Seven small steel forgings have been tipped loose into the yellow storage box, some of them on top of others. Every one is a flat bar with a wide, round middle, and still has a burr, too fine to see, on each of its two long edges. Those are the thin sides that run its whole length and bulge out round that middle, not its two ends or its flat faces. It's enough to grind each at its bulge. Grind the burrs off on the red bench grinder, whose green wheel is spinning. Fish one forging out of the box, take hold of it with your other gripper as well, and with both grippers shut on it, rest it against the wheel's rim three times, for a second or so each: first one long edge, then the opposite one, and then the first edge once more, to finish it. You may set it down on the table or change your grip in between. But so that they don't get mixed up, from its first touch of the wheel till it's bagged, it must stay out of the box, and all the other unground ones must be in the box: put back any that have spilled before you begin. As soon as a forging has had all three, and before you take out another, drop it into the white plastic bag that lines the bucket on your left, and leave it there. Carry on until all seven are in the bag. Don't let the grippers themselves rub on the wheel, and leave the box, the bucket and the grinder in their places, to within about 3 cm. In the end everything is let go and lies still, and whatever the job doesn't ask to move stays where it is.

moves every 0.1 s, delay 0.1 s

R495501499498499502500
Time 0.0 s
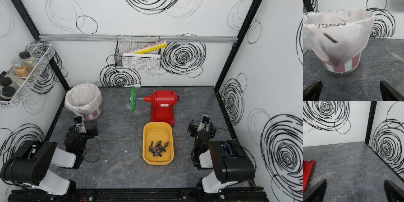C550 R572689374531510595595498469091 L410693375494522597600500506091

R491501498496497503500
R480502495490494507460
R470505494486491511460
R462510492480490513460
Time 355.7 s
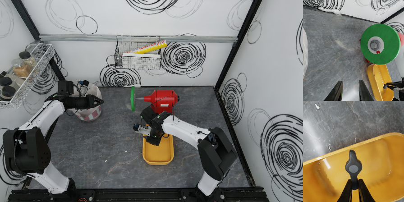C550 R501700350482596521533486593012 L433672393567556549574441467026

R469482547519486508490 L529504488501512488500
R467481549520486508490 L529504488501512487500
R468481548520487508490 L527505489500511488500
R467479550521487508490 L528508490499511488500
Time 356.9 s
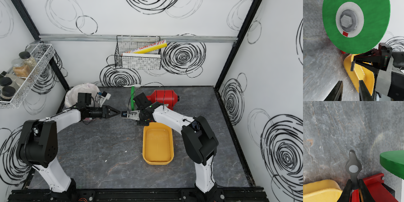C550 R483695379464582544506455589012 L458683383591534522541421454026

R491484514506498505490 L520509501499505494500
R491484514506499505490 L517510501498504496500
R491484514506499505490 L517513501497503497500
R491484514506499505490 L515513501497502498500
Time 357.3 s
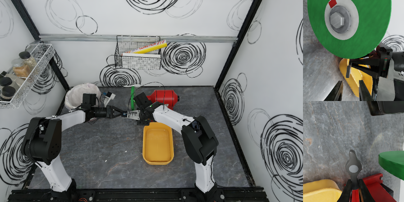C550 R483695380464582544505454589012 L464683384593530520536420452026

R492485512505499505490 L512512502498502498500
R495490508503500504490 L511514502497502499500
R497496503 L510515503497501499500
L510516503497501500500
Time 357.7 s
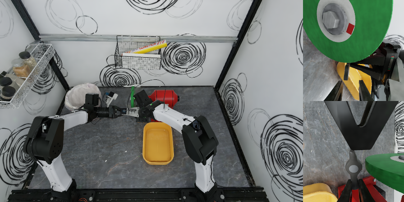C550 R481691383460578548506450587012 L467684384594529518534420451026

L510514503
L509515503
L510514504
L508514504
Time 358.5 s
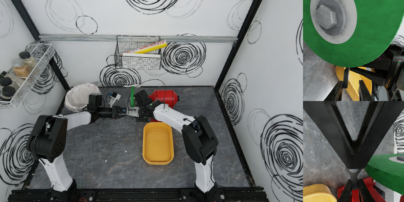C550 R481691384460578548507450587012 L471685384594529518534419452026

L503512502
L502510502
L502504501
hold
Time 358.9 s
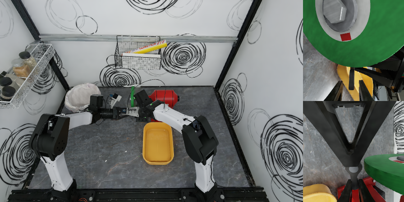C550 R481691384460578548507450587012 L471688384594530517534418453026

L501498501
hold
hold
hold
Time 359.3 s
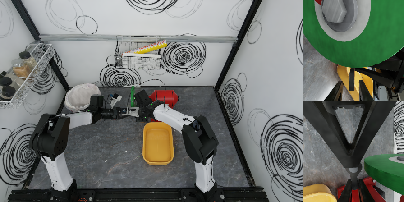C550 R481691384460578548507450587012 L471688384594529517534418453026

hold
hold
hold
hold
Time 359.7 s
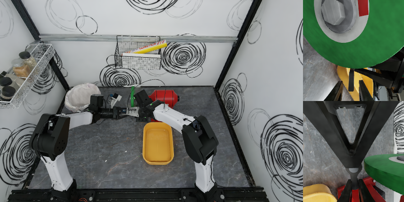C550 R481691384460578548507450587012 L471688385594529517534419453026

hold
hold
hold
hold
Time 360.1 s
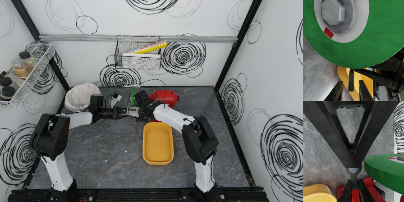C550 R481691384460578548507450587012 L471688385594529517534419453026

hold
hold
hold
hold
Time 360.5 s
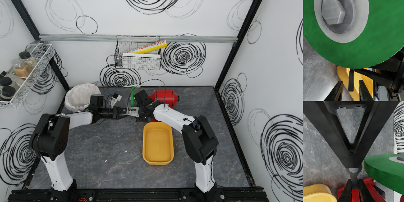C550 R481691384460578548507450587012 L471688385594529517534419453026

hold
hold
hold
hold
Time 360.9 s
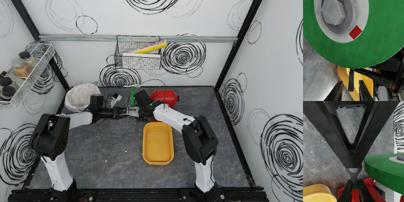C550 R481691384460578548507450587012 L471688385594529517534419453026

hold
hold
hold
hold
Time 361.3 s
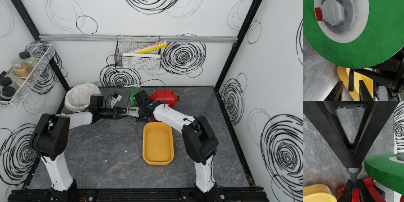C550 R481691384460578548507450587012 L471688385594529517534419453026

hold
hold
L500500500500500500473
L500500500500500500473
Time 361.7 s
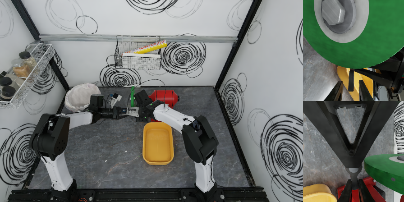C550 R481691383460578548507451587012 L471688385594529517534419453018

L500500500500500500491
L499501500500499500492
L499501500500499500492
L499501500500499500492
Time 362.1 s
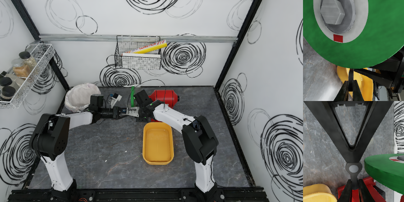C550 R481691383460578548507451587012 L472688385594529517534419452008

R500500501 L500500500
hold
R500499503 L500500501
R500498504 L500499502
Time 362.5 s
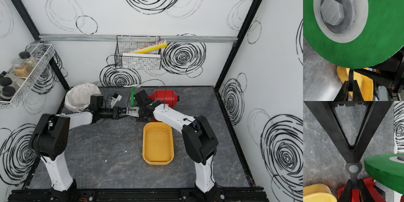C550 R481691383460578548507451587012 L472688385594529517534419452008

R499498505 L500498503
R499497506 L500498504
R499497506 L500498504
R499496506 L500497504
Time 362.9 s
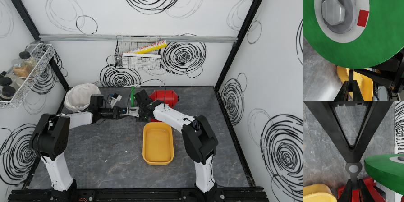C550 R481691384460579547507451587012 L472688385594529517534418453008

R499496506 L500497504
R499496506 L500496504
R499496506 L500496504
R499495506 L500496504
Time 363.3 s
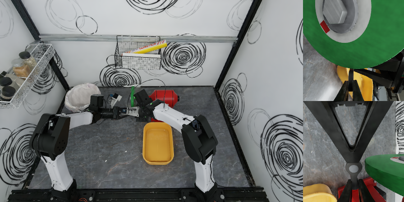C550 R481691384460579546506452587012 L472688385594529517534418453008

R499496505 L500497503
R499497504 L500498502
R499499502
hold
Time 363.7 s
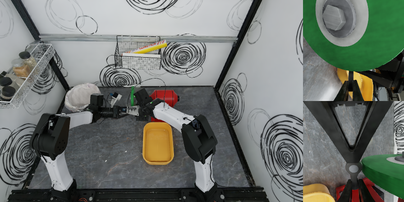C550 R481691385460579547506451587012 L472687386594529518534419453008

hold
hold
hold
L499500500
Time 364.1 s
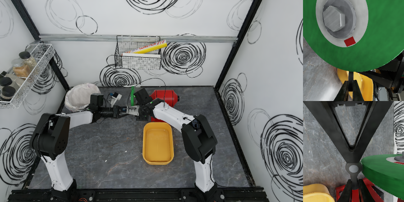C550 R481690385460579547506451587012 L472687386594529518534419453008

R499499501
R499499502 L498500500
R499499503 L499500500
R499499503 L499500500
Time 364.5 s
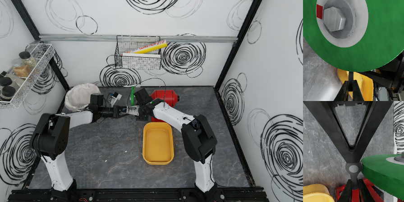C550 R481691385460578547506451587012 L471687386594529518534419453008

R499498503 L500500500
R499497502
R500497502
R500497501
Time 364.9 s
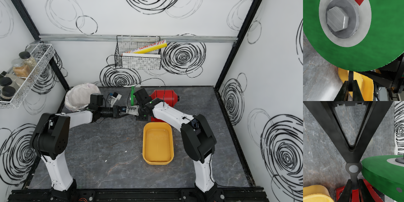C550 R480691385459579546506452587012 L471687386594530518534419453008

R500497501
R500497501
R500497501
R500497502
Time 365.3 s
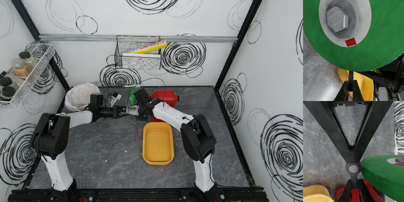C550 R480691385459579546507452587012 L471687386594530517534419453008

R500497501
R500497501
R500497501
R500497501
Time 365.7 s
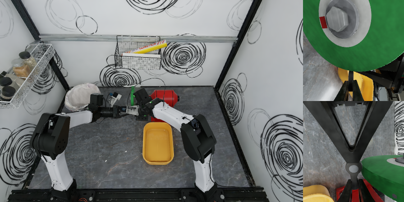C550 R480691385460579546507452587012 L471687386594530517534419453008

R500497501
R500497501
R500497501
R500497501
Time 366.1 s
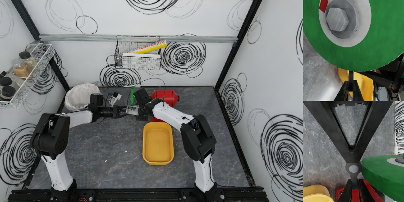C550 R480691385460579546507452587012 L471687386594530517534419453008

R500498501
R500497501
R500498501
R500498501
R500498501
R500498501
R500498501
R500498501
R500498501
R500498501
R500498501
R500498501
R500499497 L500500496500501500492
R501500493 L501501493
R502492483505501501490 L501493483504502501492
R504483473509502502490 L502485473508502502492
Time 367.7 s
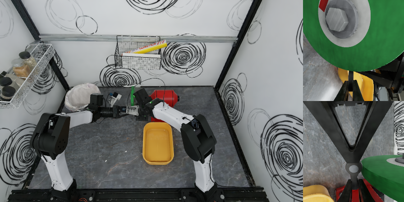C550 R480691385460578548507450587012 L471687386594529517534419452008

R504465474515501502490 L500467472514501502492
R501451481520500502490 L498453478519500502492
R499444499523500502490 L497446494522499502492
R498446510523499502490 L496448505522499503492
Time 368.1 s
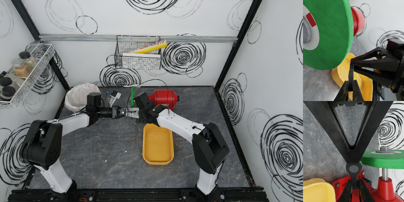C550 R482678380461567563508435575012 L473674380595525521532430436008

R498451524523499502490 L496453520522499503492
R496452533524499502490 L496454530523499503492
R495461539523498501490 L495463537521499503492
R495472541520498501490 L496475540519499503492
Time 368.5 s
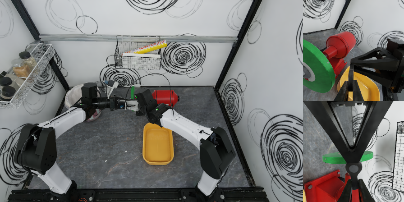C550 R482660387461547579509416554012 L473657387595518527532451419008

R493487538516498501490 L495489538514499503492
R491501537513497501490 L493502536512498503492
R491506533512496500490 L493508533511498502492
R491509530511496500490 L494511531510498502492
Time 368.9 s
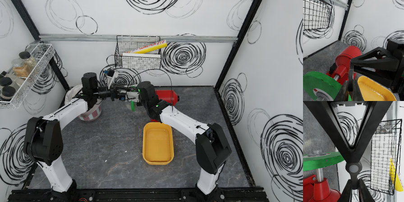C550 R482653400461530587509407536012 L473650399595513529532468411008

R492509526509496500490 L495511526508498502492
R493512519507496500490 L496513519506498502492
R493515513505496500490 L496515514503498502492
R494517509503497500490 L496517510502498502492
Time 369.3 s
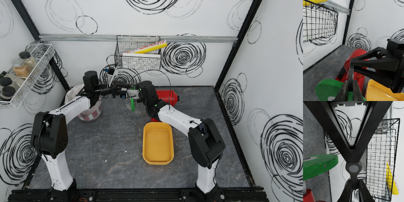C550 R482654407461521590509404526012 L472651406595509531532477408008

R495520507501497501490 L498520509
R496522506 L498521507499499503492
R495523504499497501490 L498523505497499503492
R495524502498497501490 L498523504497499503492
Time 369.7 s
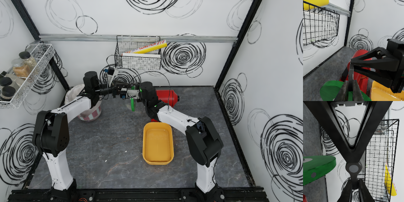C550 R481655409460517590508403522012 L472652408594508532533481407008

R496523501497497501490 L498522503496499502492
R496524501496497500490 L498523502495499502492
R495523500496497500490 L498523502494499502492
R495524500495497500490 L498523501494499502492
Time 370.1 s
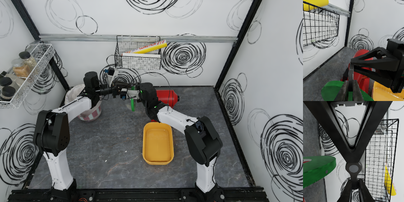C550 R481655410460515591509402520012 L472652408595507532533484407008

R495524500495497500490 L498523501494499502492
R495524500495497500490 L498523501493499502492
R495524500495497500490 L498523501493499503492
R495524500495497501490 L498523501493499503492
